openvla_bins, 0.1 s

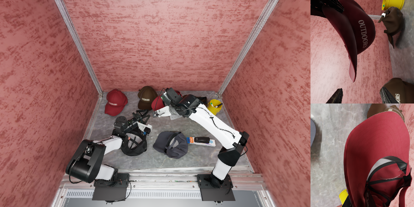R 90 36 743, -9 6 99, -28 -96 3, 11. L -47 64 796, 78 -50 38, 6 66 75, 48. Camera 890, 1 -63 -77

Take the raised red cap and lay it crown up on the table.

128 128 128 128 128 128 0 136 122 130 135 126 125 137
